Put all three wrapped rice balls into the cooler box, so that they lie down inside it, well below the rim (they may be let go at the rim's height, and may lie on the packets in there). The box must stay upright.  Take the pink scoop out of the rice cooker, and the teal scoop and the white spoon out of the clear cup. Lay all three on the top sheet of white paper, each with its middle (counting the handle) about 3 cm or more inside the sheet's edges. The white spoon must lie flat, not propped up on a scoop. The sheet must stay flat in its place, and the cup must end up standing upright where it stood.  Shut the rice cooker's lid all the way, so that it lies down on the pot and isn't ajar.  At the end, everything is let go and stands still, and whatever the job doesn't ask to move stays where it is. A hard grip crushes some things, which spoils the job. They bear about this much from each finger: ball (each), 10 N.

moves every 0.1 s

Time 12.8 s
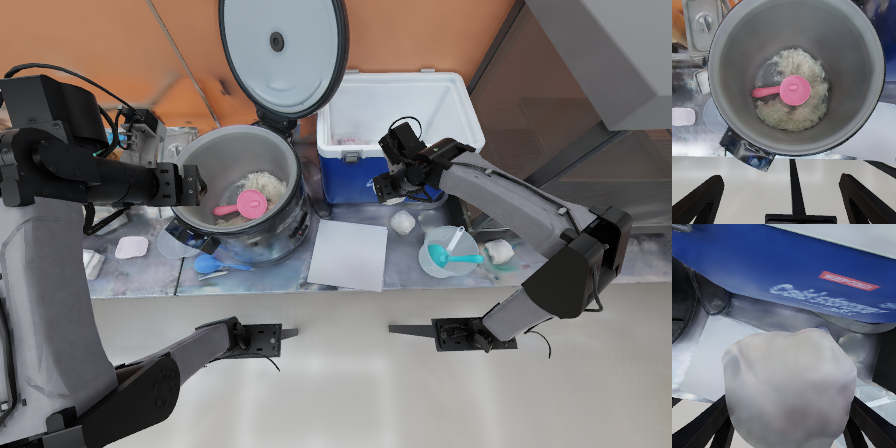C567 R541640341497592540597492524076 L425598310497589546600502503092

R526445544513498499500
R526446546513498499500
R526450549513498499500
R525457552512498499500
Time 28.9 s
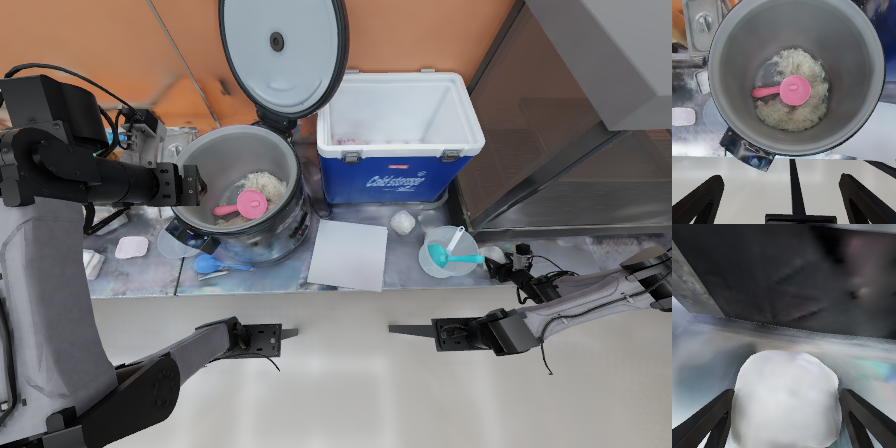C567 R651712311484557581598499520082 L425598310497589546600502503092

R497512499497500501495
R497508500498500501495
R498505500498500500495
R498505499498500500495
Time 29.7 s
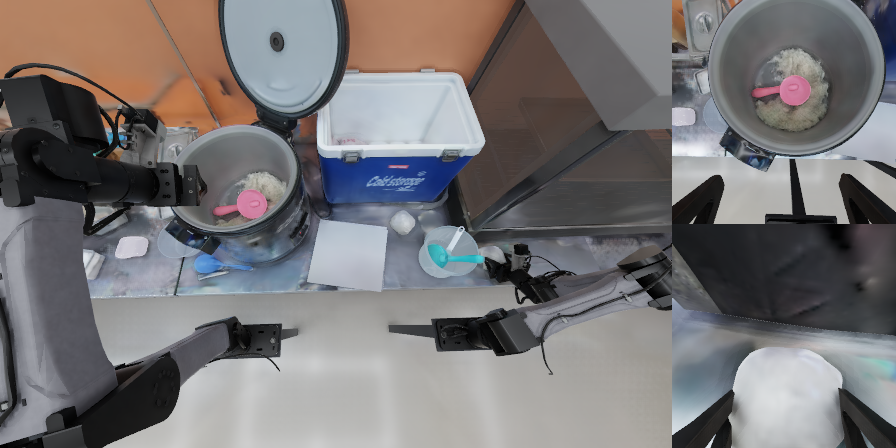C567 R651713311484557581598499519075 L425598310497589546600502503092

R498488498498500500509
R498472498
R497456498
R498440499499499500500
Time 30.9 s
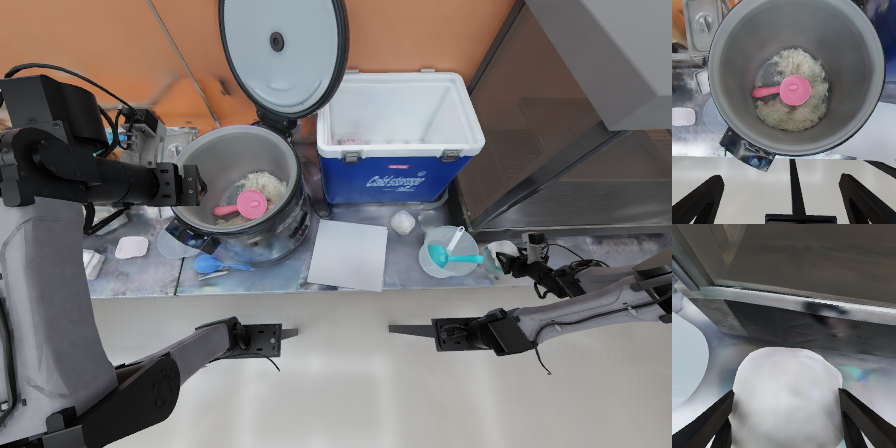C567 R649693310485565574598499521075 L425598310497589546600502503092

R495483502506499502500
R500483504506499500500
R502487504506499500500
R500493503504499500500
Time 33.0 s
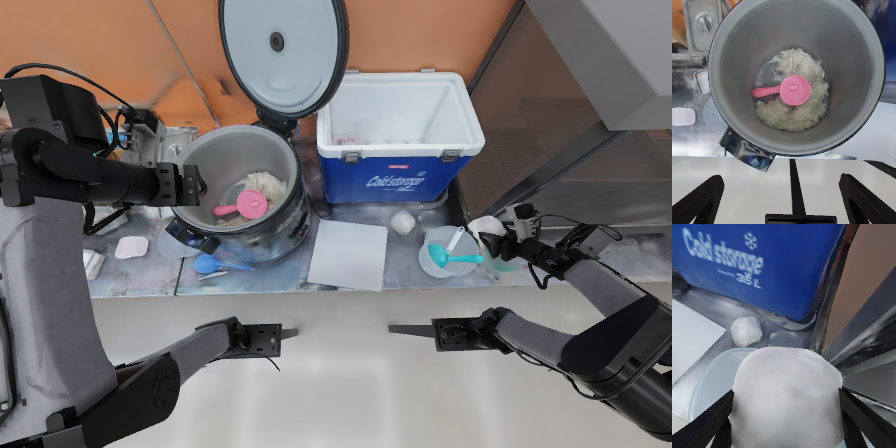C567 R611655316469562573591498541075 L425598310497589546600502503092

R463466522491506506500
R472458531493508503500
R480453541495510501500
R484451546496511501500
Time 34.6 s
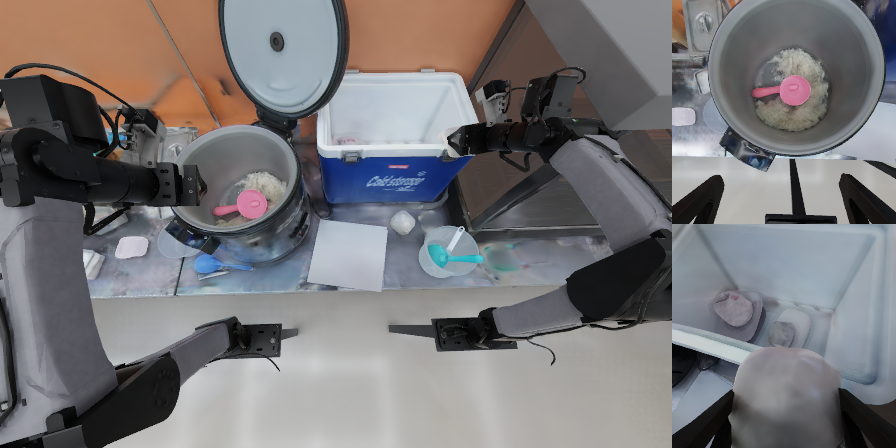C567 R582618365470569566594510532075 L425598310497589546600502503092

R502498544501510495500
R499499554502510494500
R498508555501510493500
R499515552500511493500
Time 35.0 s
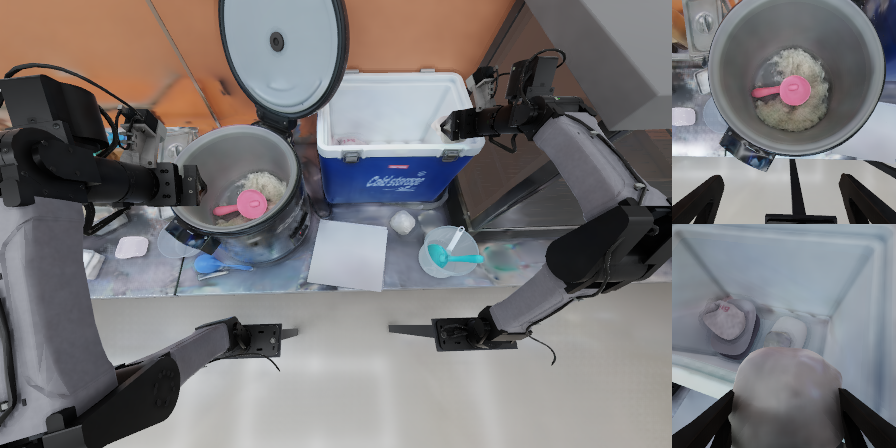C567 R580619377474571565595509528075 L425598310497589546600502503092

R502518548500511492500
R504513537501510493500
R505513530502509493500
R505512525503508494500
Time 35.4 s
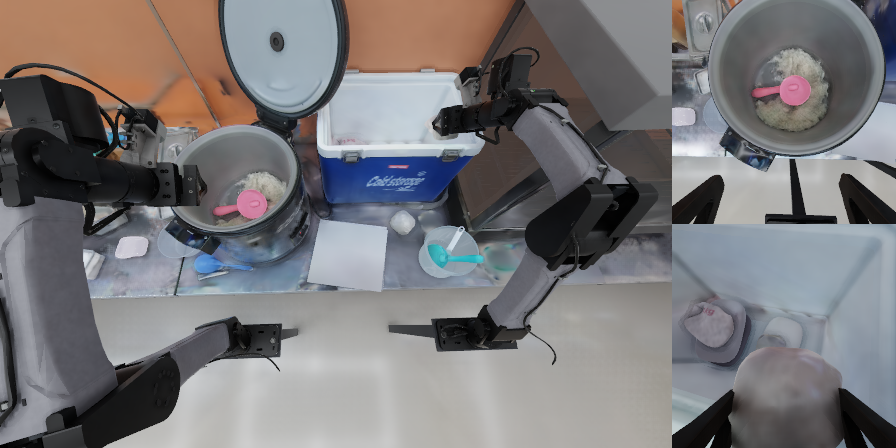C567 R579626386479575563597507525075 L425598310497589546600502503092

R505511526504507494500
R504512526504507494500
R503509526505506494500
R503505526506506495500
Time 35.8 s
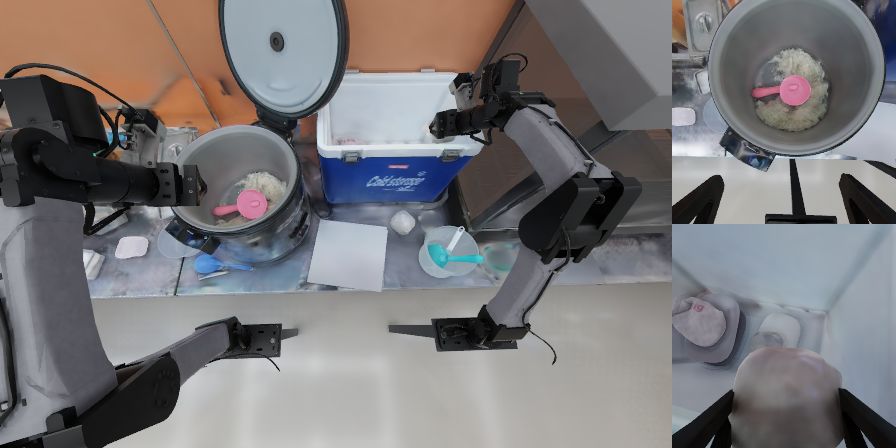C567 R579632388481578560597506523075 L425598310497589546600502503092

R503501526507506495500
R503500526507506495500
R503501526507506495500
R502502525507506495500
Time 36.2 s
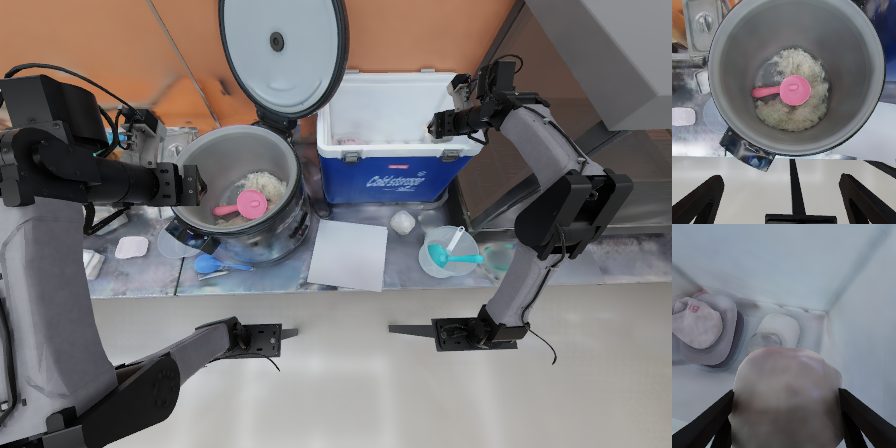C567 R579633389482578560597505523075 L425598310497589546600502503092

R503501523507506495500
R503498523507506495500
R503495522508506495500
R503495522508506496500
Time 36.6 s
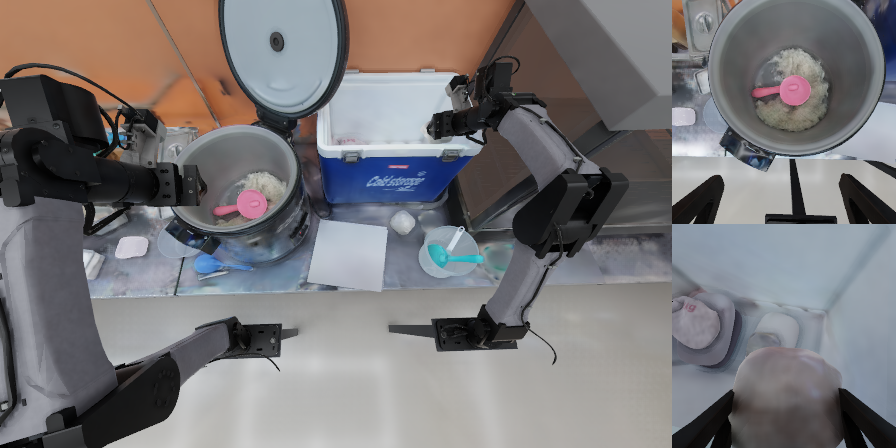C567 R579635390482578559597505523075 L425598310497589546600502503092

R503495521508505496517
R503495521508505496517
R503496519507505496510
R503501512504504497500
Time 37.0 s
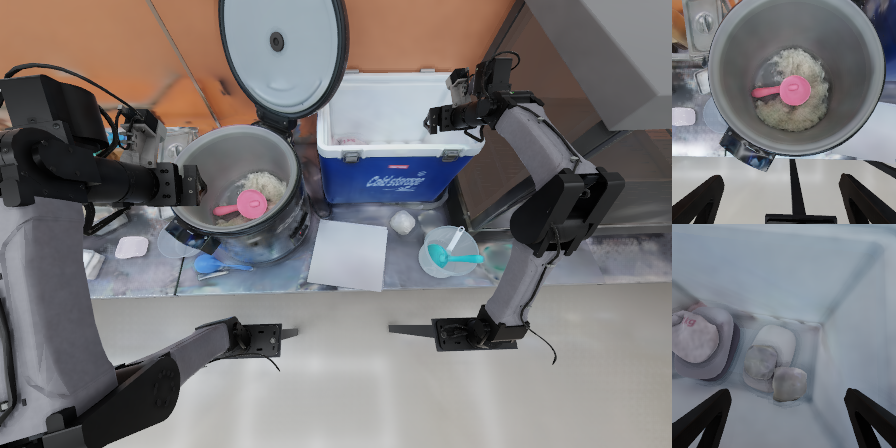C567 R579632394485574565598502521092 L425598310497589546600502503092

R504507505500503498500
R504508501498502498500
R503505499
R502501498
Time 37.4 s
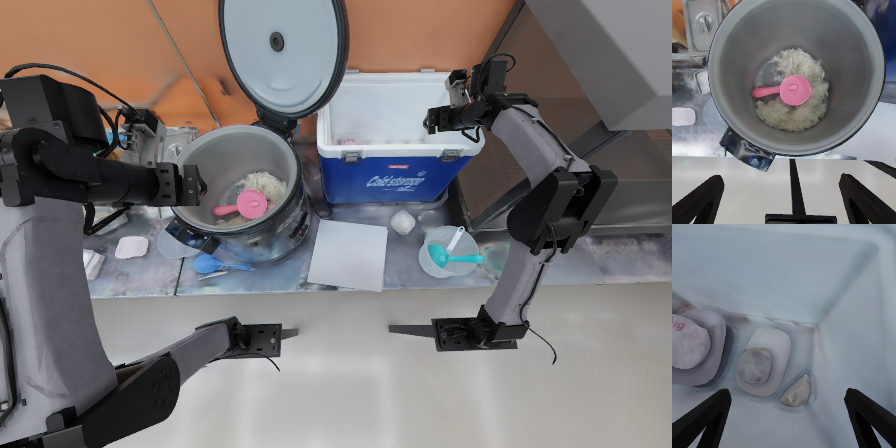C567 R579634396488574566598500519092 L425598310497589546600502503092

R501499497
R500499497
R500500497
R500500497
R500501496
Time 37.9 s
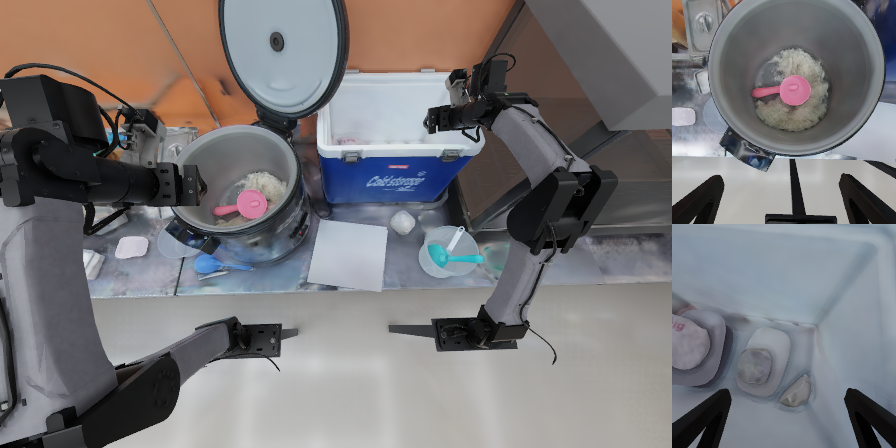C567 R580634396488574566598500518092 L425598310497589546600502503092

R500501497
R500500498
hold
hold
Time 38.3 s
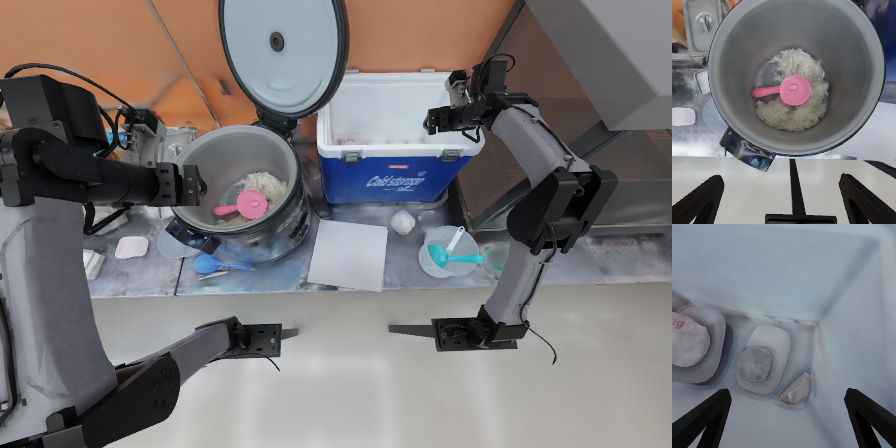C567 R580634395488575565598500518092 L425598310497589546600502503092

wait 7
R501481486501503500500
R501464472502505500500
R497459459502508501500
R493456453503511501500
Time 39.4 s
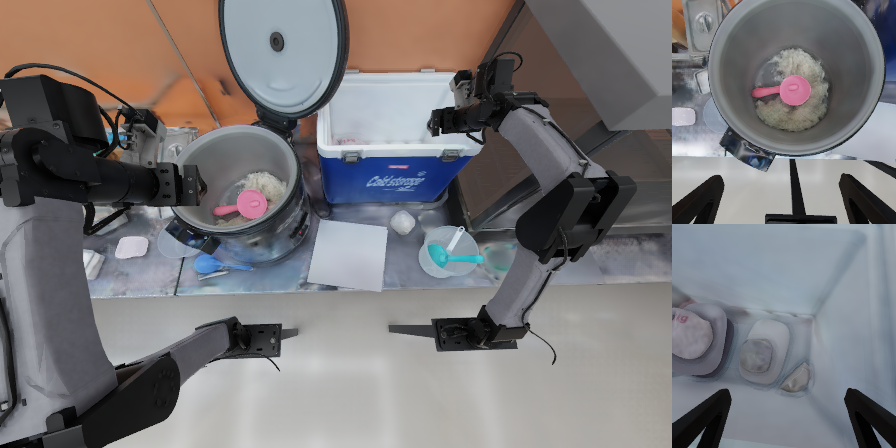C567 R580628388491575565599500515092 L425598310497589546600502503092

R489462453503512502500
R492480467501510501500
R494495466499511501500
R495503463498512501500
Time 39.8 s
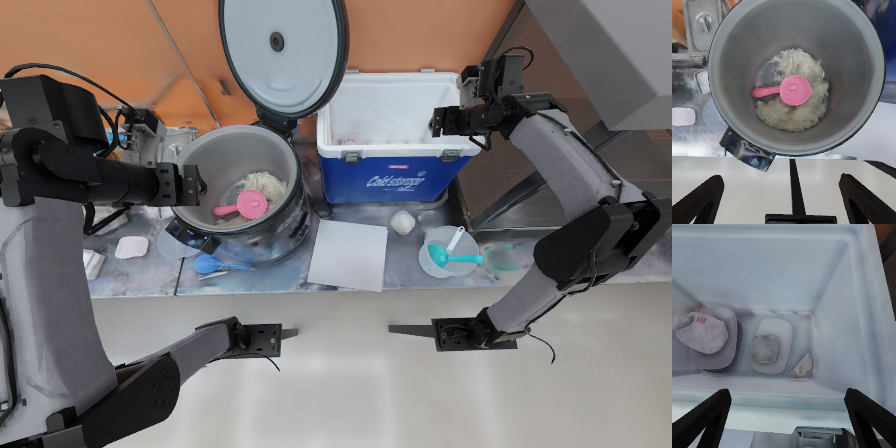C567 R576622377495575566600500507092 L425598310497589546600502503092

R491503454499513501500
R493492468502510502500
R493492470505512502500
R494500470505514501500
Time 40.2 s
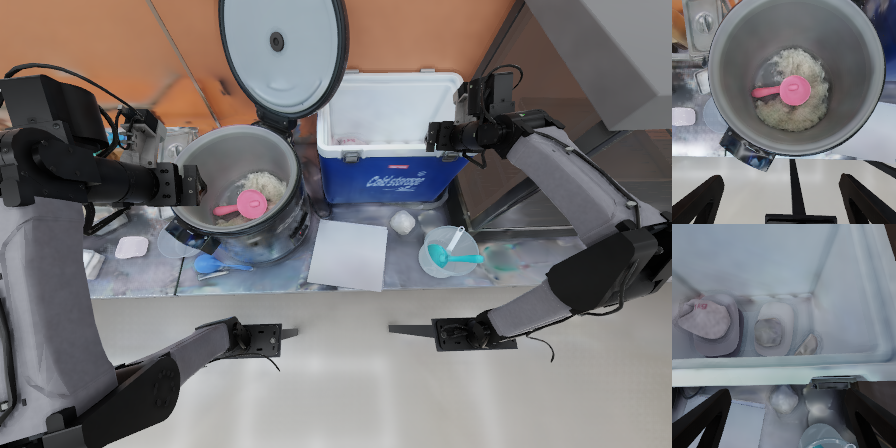C567 R573623366501576565600501498092 L425598310497589546600502503092

R492511462503515500500
R489517467504515500500
R492519474507517500500
R495523478508518499500
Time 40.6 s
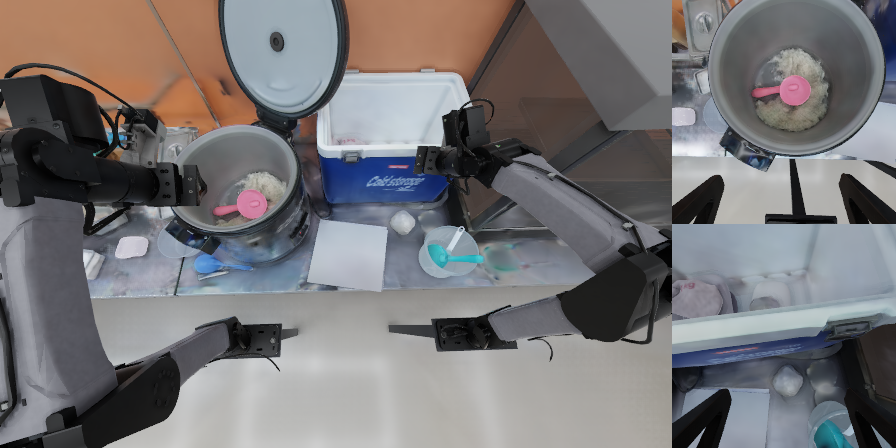C567 R568632354509578562599499488092 L425598310497589546600502503092

R496527485509518498500
R497528490510518498500
R498529494510518498500
R501520498509515499500
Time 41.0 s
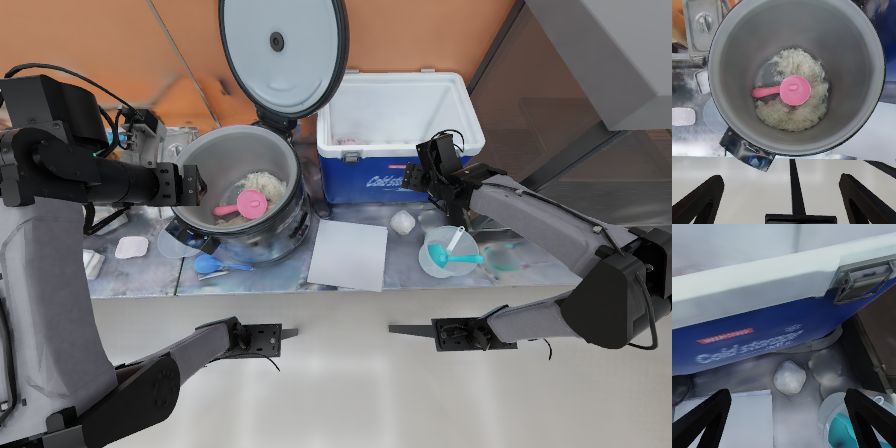C567 R565642349519575564597497475092 L425598310497589546600502503092

R502529499507514498500
R502537499507514496500
R500548496506515495500
R501537496504512496500
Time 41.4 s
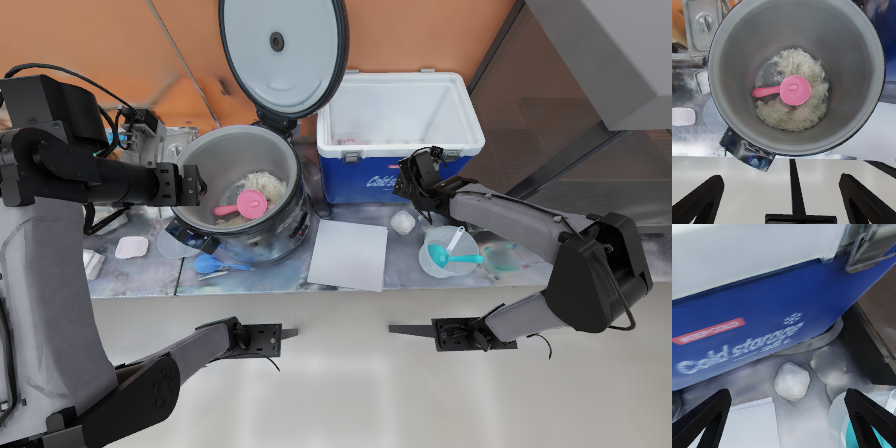C567 R563650349526572565594496466092 L425598310497589546600502503092

R502535496506512497500
R503533496508513497500
R501544493507513495500
R502537492504510495500
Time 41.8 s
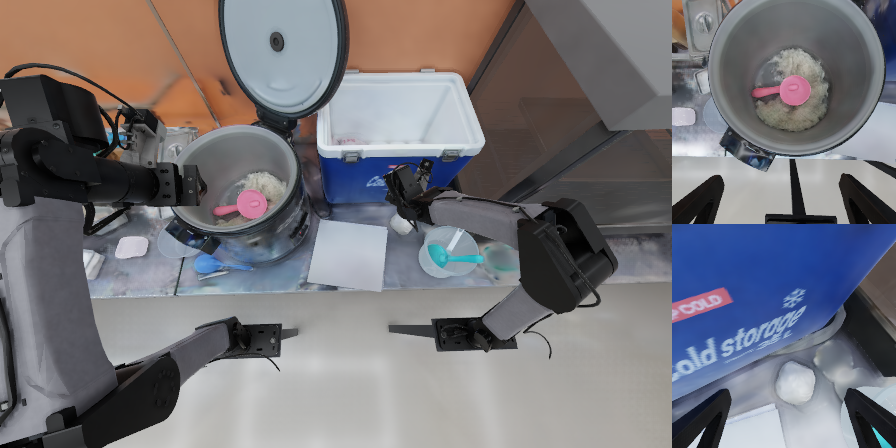C567 R561663348534569564590495457092 L425598310497589546600502503092

R503536491505511495500
R504534491508512496500
R502543488508513495500
R504537487506510495500
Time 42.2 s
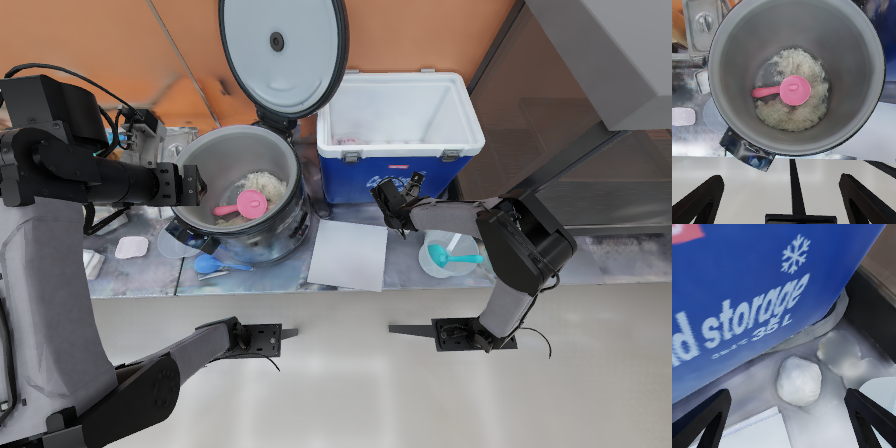C567 R559674346541566563586495450092 L425598310497589546600502503092

R506535485506510495500
R506534485508511496500
R505541482508512495500
R506534483506509495500
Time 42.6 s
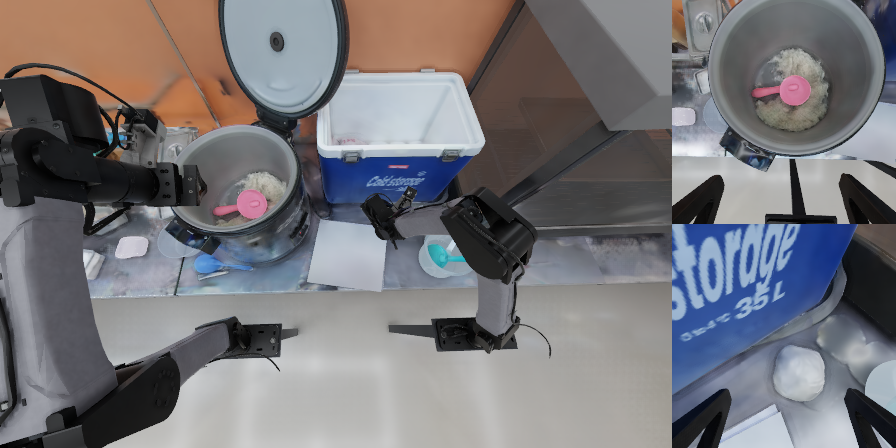C567 R558684343546563563583496444092 L425598310497589546600502503092

R506531485507510495500
R505527489510511496500
R505531487510511495500
R507527485507509495500
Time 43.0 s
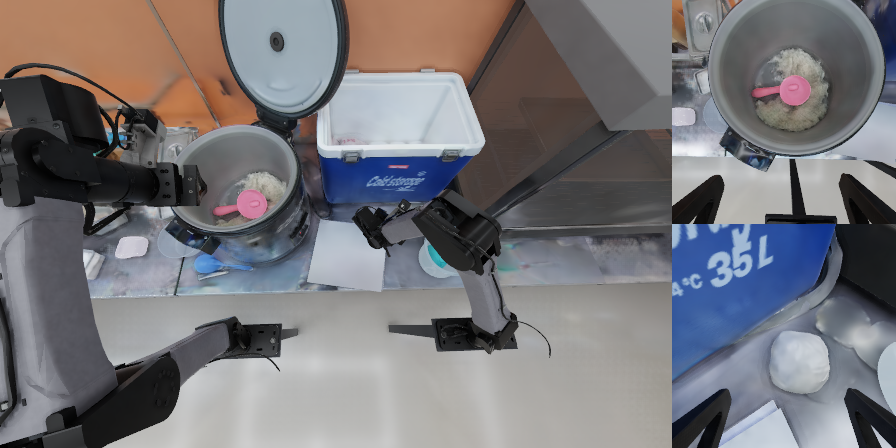C567 R557695340551560562578498437092 L425598310497589546600502503092

R512521490507508495500
R516515496506507494500
R517514498505506493500
R518514497504505493500
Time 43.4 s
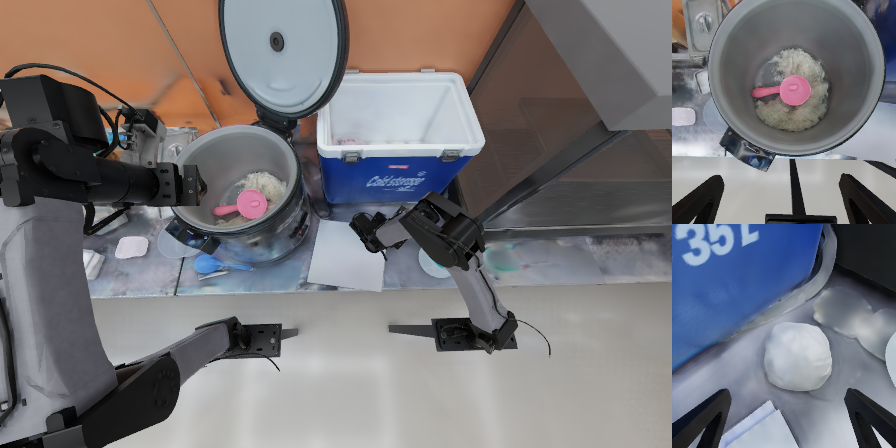C567 R557702339555557561574501433092 L425598310497589546600502503092

R517511497504504494500
R517510498503504494500
R518509498503504494500
R518510498503504493500
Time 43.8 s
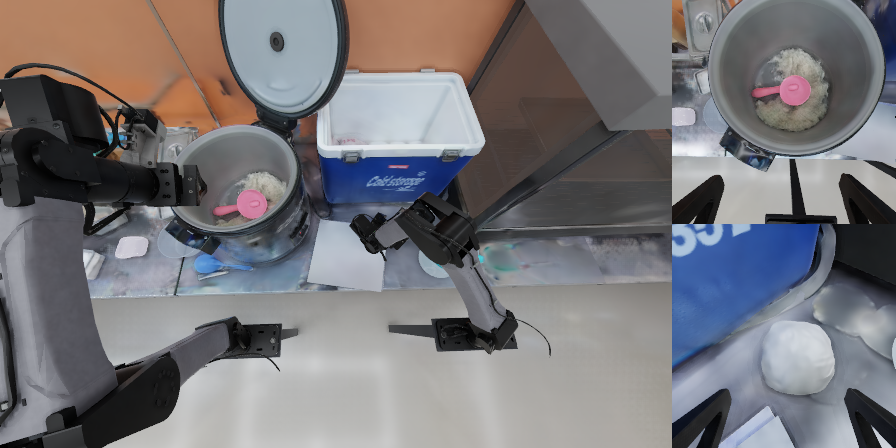C567 R559705340556555562573502432092 L425598310497589546600502503092

R518510497502504493500
R517508496502504493500
R516504495502503494500
R515502495501503494500
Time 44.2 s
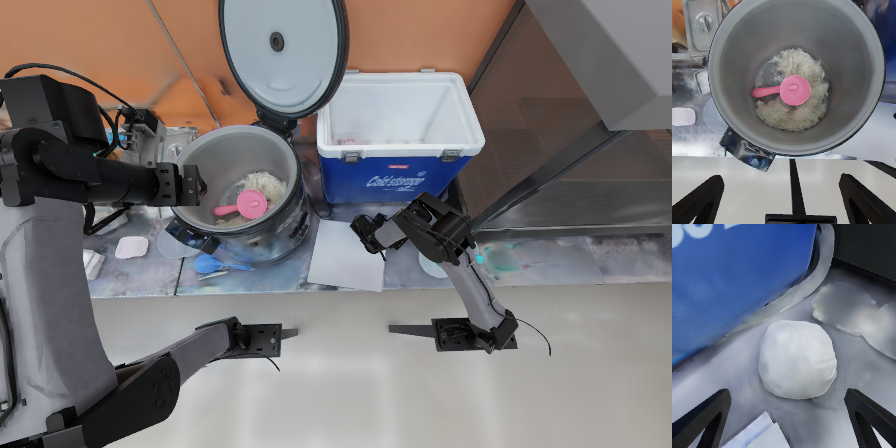C567 R559707341557554562572503431092 L425598310497589546600502503092

R515502494501503494500
R515502493500503493500
R515502493500502493500
R514502494499502494500
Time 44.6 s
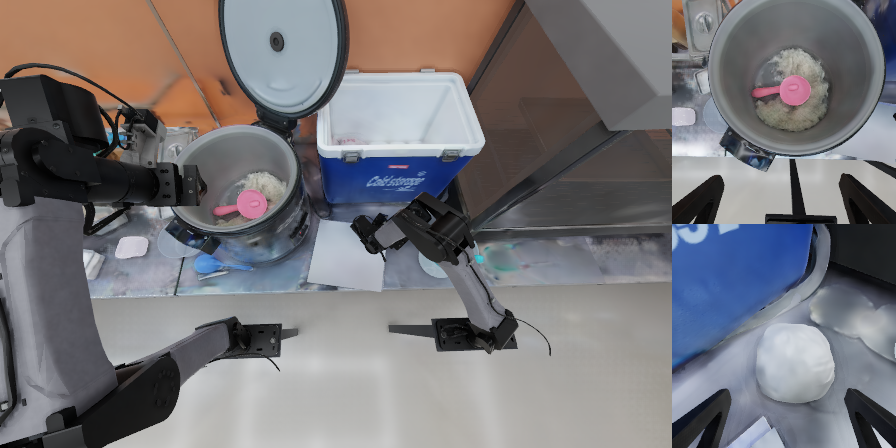C567 R561707341559552562571503430092 L425598310497589546600502503092

R511502494499501495500
R508501494498501496500
R505502494498500497500
R503502495
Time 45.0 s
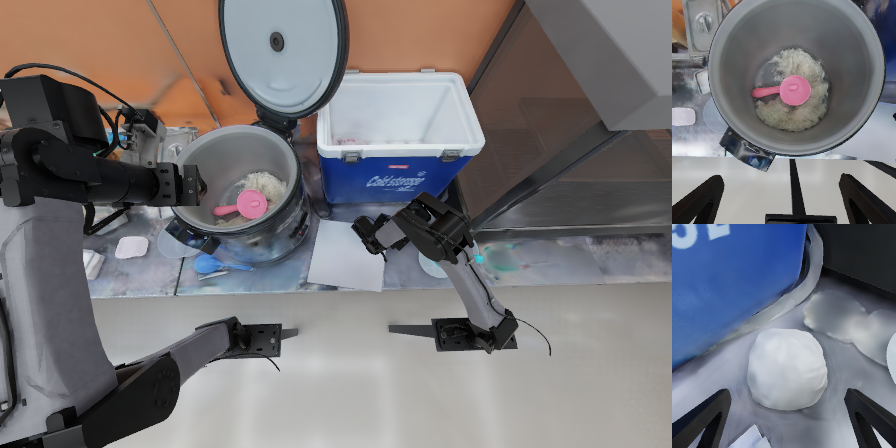C567 R563707340562550561570501429092 L425598310497589546600502503092

R502502496
R501501497
R500501498
hold
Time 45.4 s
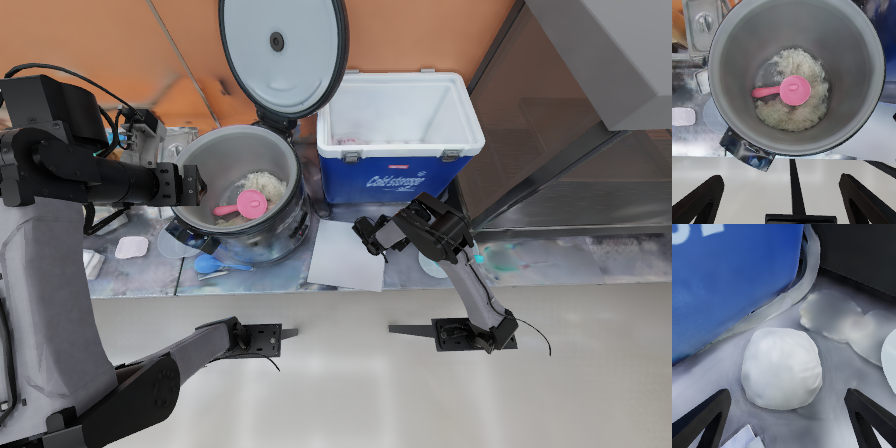C567 R563707339562550561570499429092 L425598310497589546600502503092

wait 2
R505506509
R511513518
R516517523
R515516527
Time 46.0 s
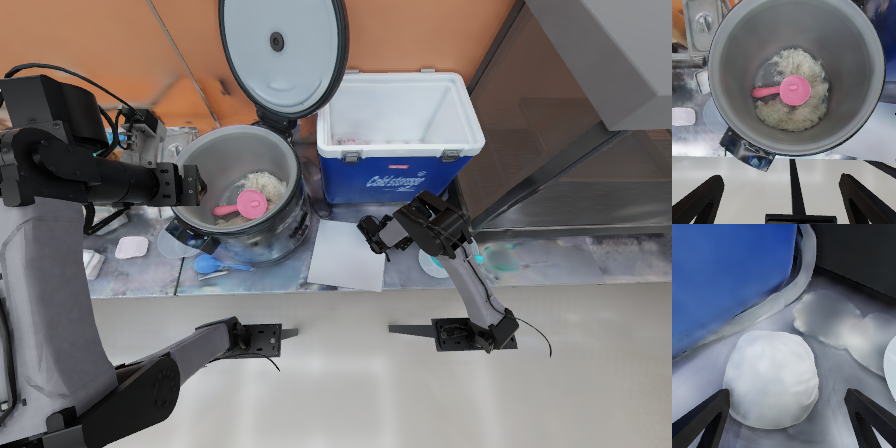C567 R569711341564549558569496428092 L425598310497589546600502503092

R509512529502498503500
R507512529502497504500
R502508524502497504495
R496504519503497505495
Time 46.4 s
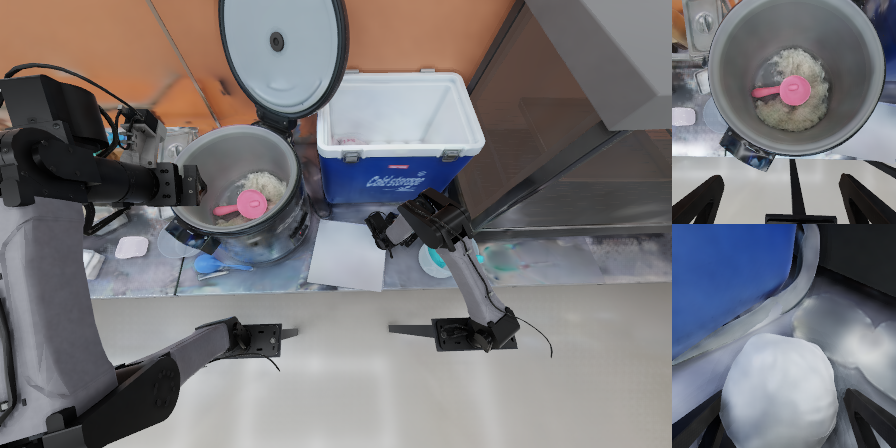C567 R574715346565549558569495428089 L425598310497589546600502503092

R491500516503497505495
R490500514503498505495
R491500512503498504495
R491500512503498505495
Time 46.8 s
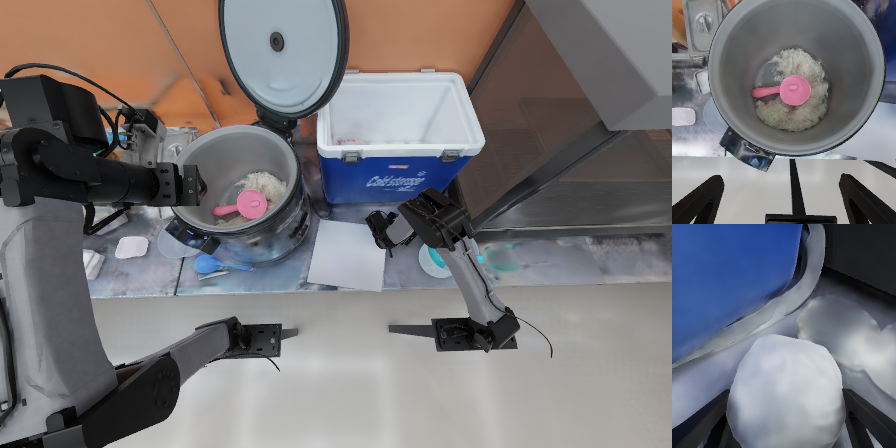C567 R573715347564549559570495429082 L425598310497589546600502503092

R493499510502499504495
R494499508502499503495
R496499507502500503495
R498499504502500502495
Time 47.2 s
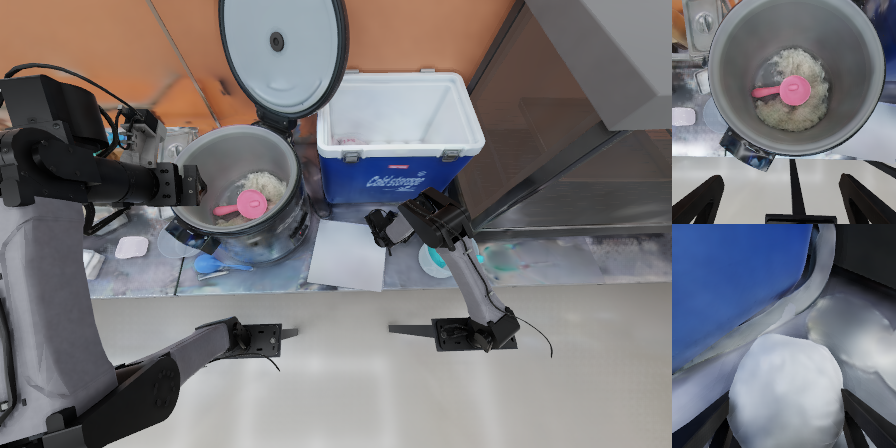C567 R572715349562550560571497429077 L425598310497589546600502503092

R499499502501500501495
R500499501501500501495
R500500500500500500495
R500500500500501500495
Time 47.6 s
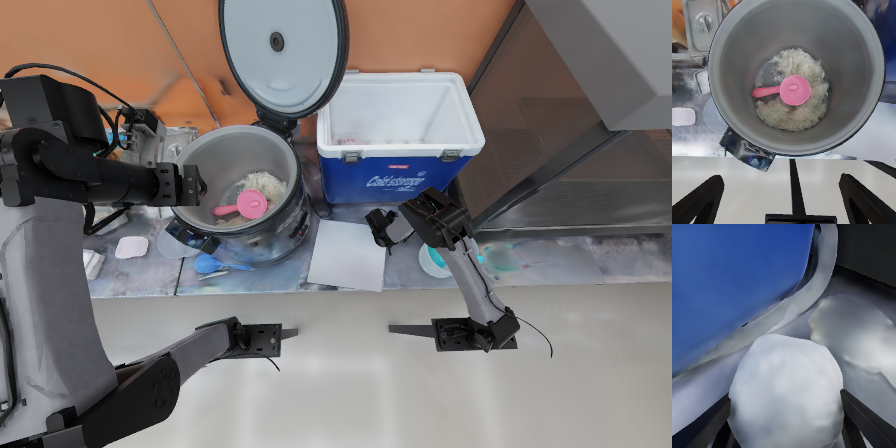C567 R571715349561550561571499429074 L425598310497589546600502503092

R500500500500501500509
R501486499
R502472498
R502457498499500499500
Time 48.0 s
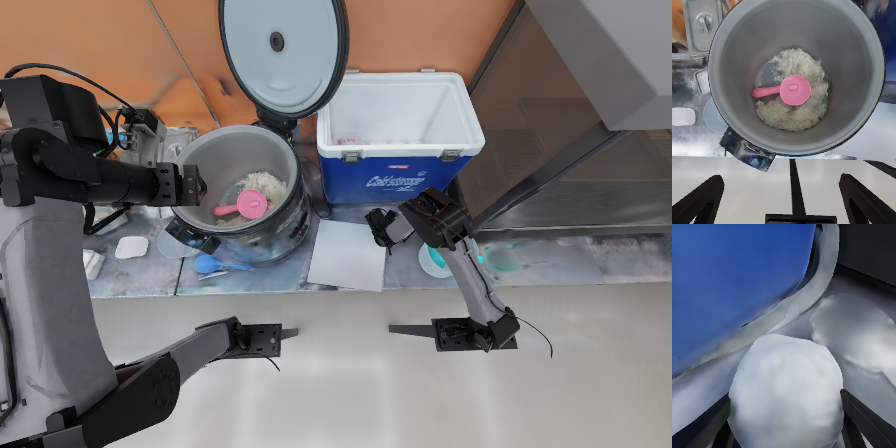C567 R571714349561552560571498430074 L425598310497589546600502503092

R501443500
R498430505500498499500
R497427505498496498500
R500446501497497496500
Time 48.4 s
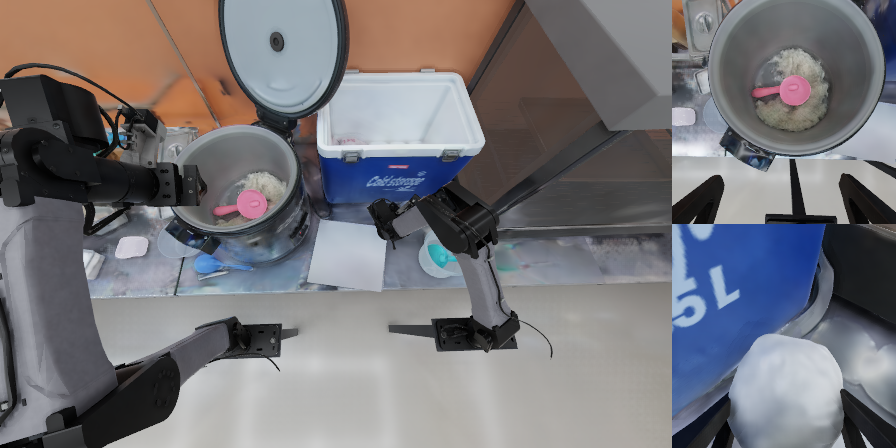C567 R569698351558553562573501431074 L425598310497589546600502503092

R503467497496498495500
R506485494496499495500
R507490493496499495500
R506489495498500496500
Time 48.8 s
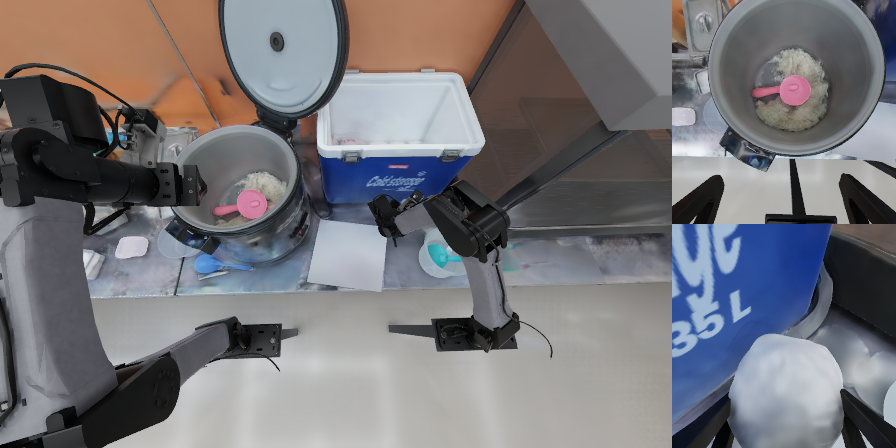C567 R569695350557554561574498433074 L425598310497589546600502503092

R506488496499500496500
R504487498
R502486501
R501488503
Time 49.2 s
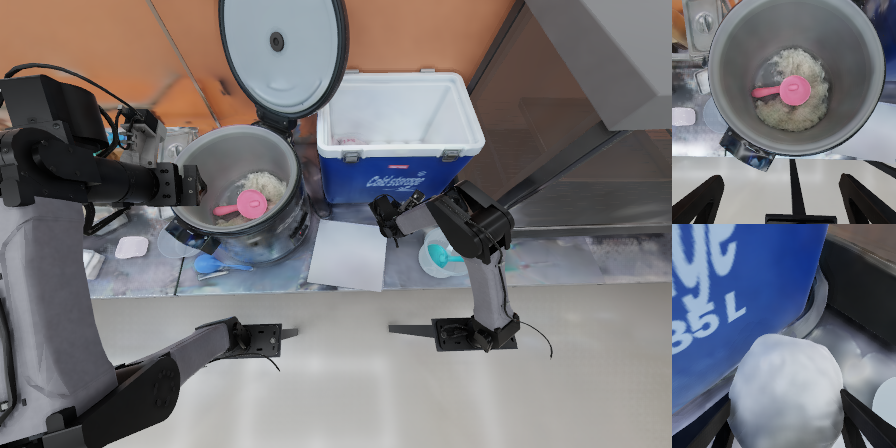C567 R570693349558554561574495433074 L425598310497589546600502503092

R502492502
R502497500
hold
hold
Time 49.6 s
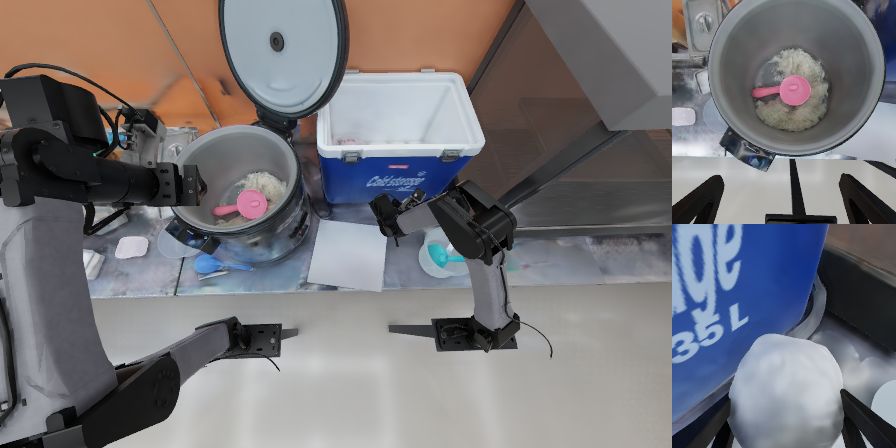C567 R570692350559553561574495433074 L425598310497589546600502503092

hold
hold
hold
R495480500497496501500
R490458500494493501500
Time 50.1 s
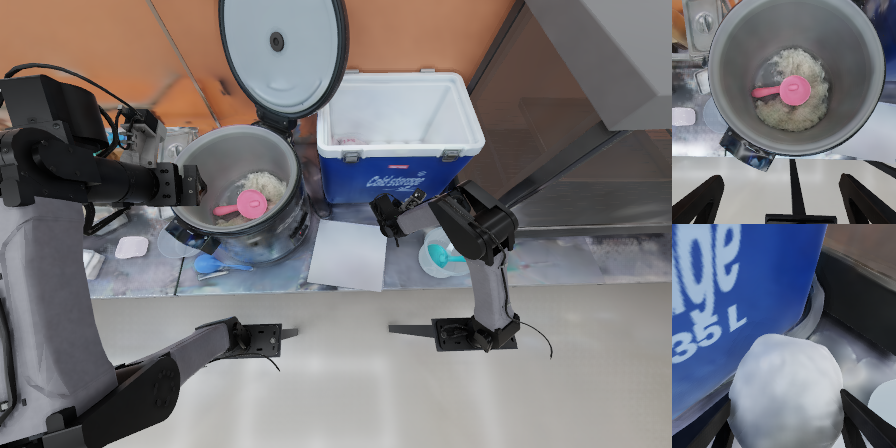C567 R571690349559553561574493434074 L425598310497589546600502503092

R483439500492489502500
R477432500492486503500
R475437495490484503500
R473444490487482502500
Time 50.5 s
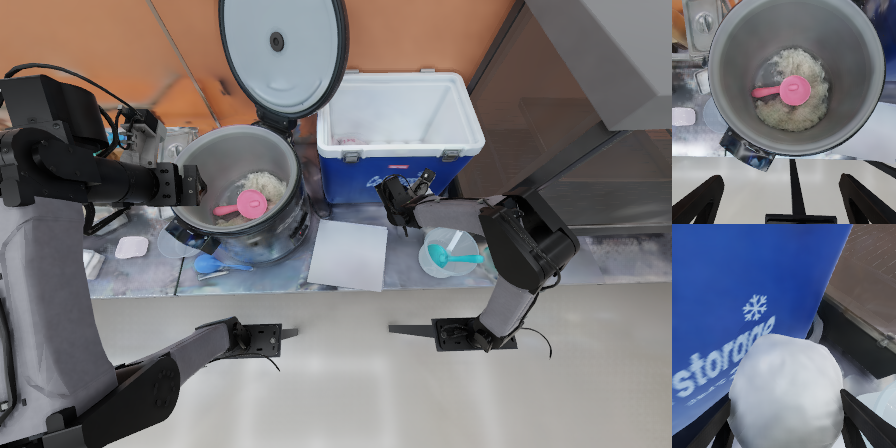C567 R568667350553554565579495439074 L425598310497589546600502503092

R471447490486481502500
R468443493487481503500
R468438498489480504500
R468436499490480504500
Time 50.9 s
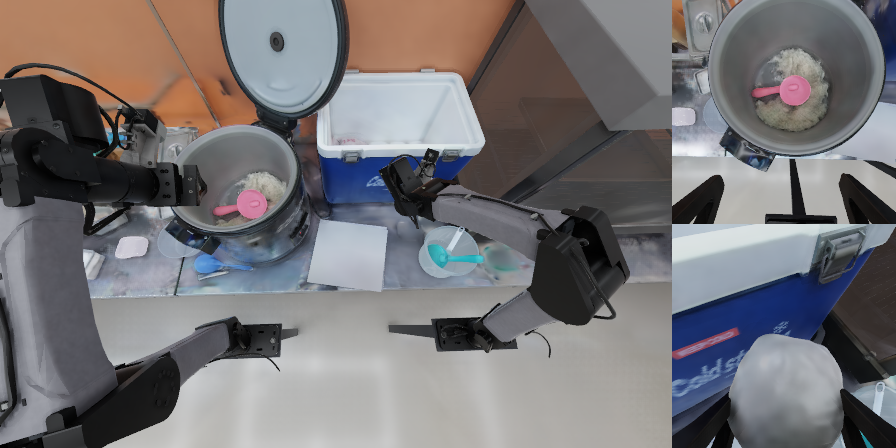C567 R562645348542561567588490454074 L425598310497589546600502503092

R470437505491479504500
R470438511491478504500
R470444524491476505500
R471449534492475505500
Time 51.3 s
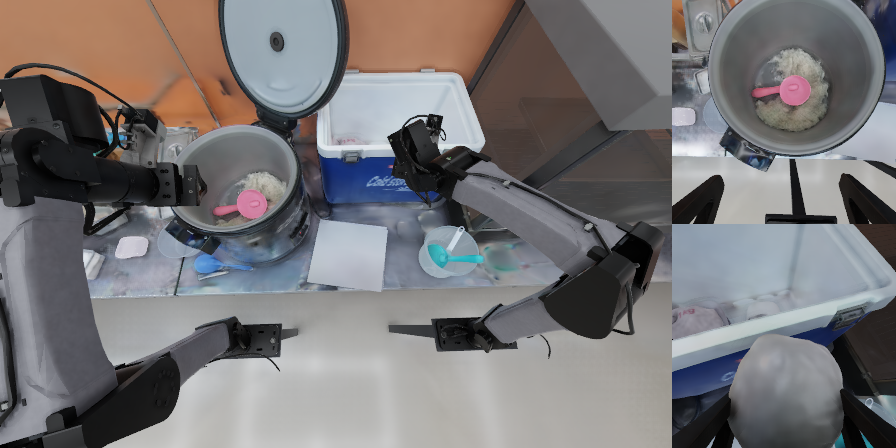C567 R555623352528565571595491471074 L425598310497589546600502503092

R477466542493478505500
R477488545492479503500
R474507545490479502500
R472517546490479503500
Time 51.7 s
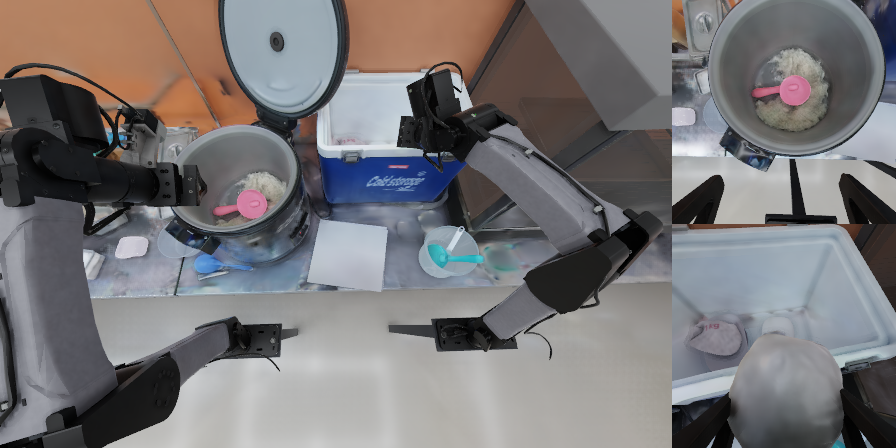C567 R554614365518568571598490485074 L425598310497589546600502503092

R472516548493480505500
R474513548495481506500
R474519547496481507500
R474525546496481508500
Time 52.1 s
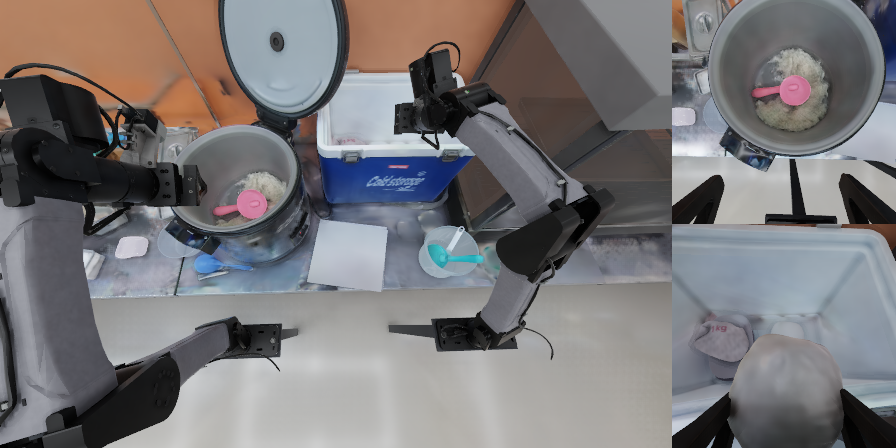C567 R552617379509572569599490497074 L425598310497589546600502503092

R475530542496481508500
R475524532498484508500
R476522526499486508500
R475518522501487508500
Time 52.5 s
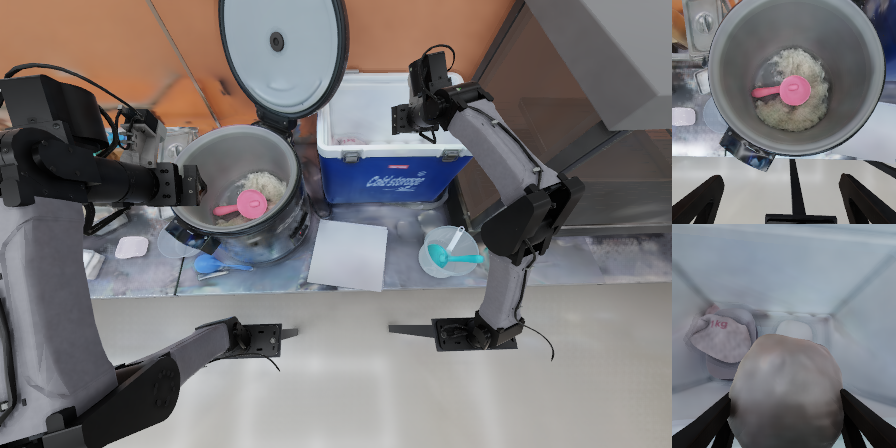C567 R551625385503576565599491506074 L425598310497589546600502503092

R476517524502488509500
R477517525503490509500
R478515526503491510500
R478511525504492510500
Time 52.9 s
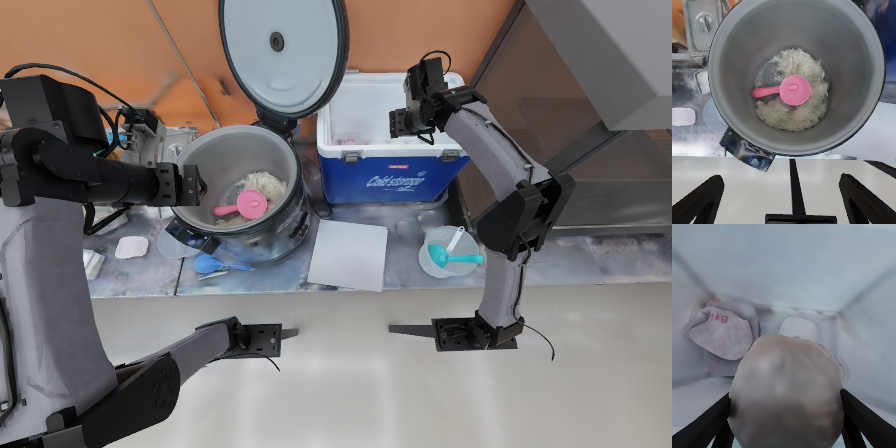C567 R551631387499578562599492511074 L425598310497589546600502503092

R478508525505492510500
R478505524506492509500
R478505524506492509500
R478506524506492509500
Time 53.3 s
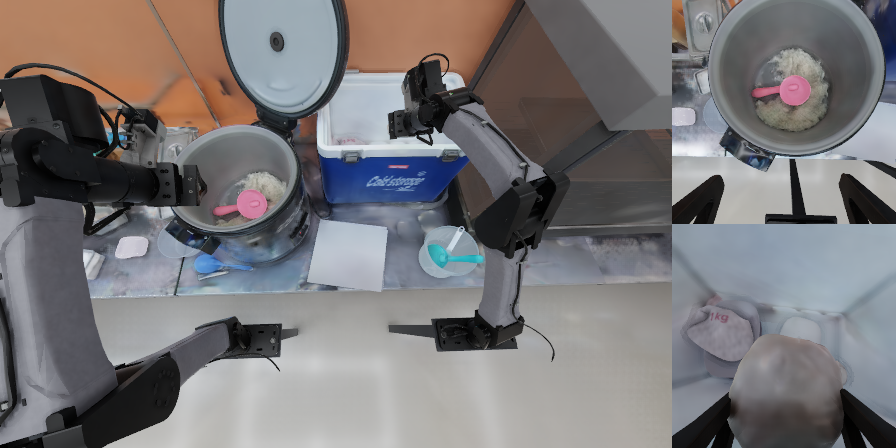C567 R550633388497578562599492514074 L425598310497589546600502503092

R479505523506493509500
R479502522506494509500
R479500520506494509500
R479500520505494509500
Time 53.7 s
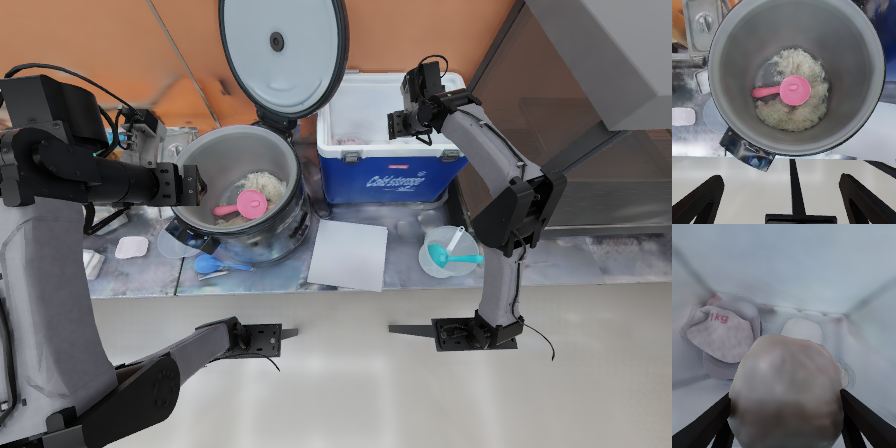C567 R550634389497578562599493514074 L425598310497589546600502503092

R480500519505494509500
R480500518505494509519
R483502514504495508519
R486500510503496506510
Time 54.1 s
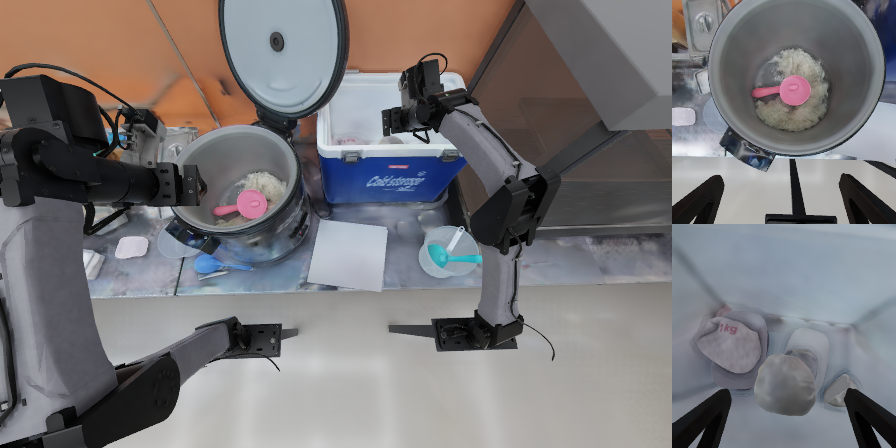C567 R547633393491575566599497517092 L425598310497589546600502503092

R491503505501497504500
R495507500
R498508498
R501508497
